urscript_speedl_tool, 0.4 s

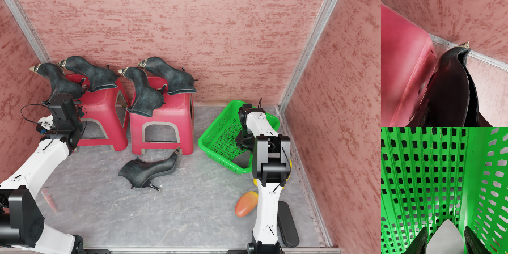R 271 858 560, 18 98 1, 82 -15 -56, 45. L -462 574 591, -54 16 83, -37 -93 -6, 44. Camera 891, 1 78 63, 100 -1 0

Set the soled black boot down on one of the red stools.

speedl(in_tool([0.000, 0.001, 0.000, 0.00, 0.00, 0.00]), a=5) # right
rq_move(136) # right
speedl(in_tool([-0.001, 0.000, 0.001, 0.00, 0.00, 0.00]), a=5) # left
rq_move(96) # left
